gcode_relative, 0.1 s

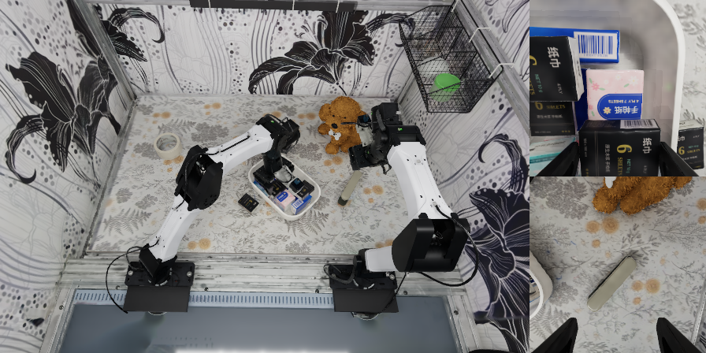R 304 -307 199, 37 -3 -93, 18 -98 11, 69. L 275 -47 80, -23 -16 -96, -68 73 4, 68. Camera -191 -4 940, 50 0 -86, 1 -100 1

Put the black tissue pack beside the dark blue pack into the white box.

T1 G91 G1 X16.0 Y21.4 Z-2.7 A0.5 B0.5 C-1.9 S68.8
T2 G91 G1 X1.6 Y6.5 Z10.3 A0.4 B0.0 C1.4 S68.1
